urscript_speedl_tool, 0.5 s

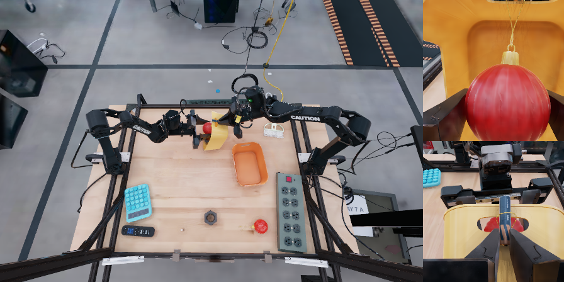R 32 727 419, -89 45 -2, -1 1 100, 9. L -20 800 422, 96 23 15, 15 1 -99, 60. Camera 924, -1 91 41, 100 1 0

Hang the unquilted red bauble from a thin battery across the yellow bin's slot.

speedl(in_tool([0.001, 0.001, 0.000, 0.00, 0.00, 0.00]), a=5) # right
rq_move(255) # right
speedl(in_tool([-0.010, 0.002, 0.016, 0.00, 0.20, -0.04]), a=5) # left
rq_move(194) # left
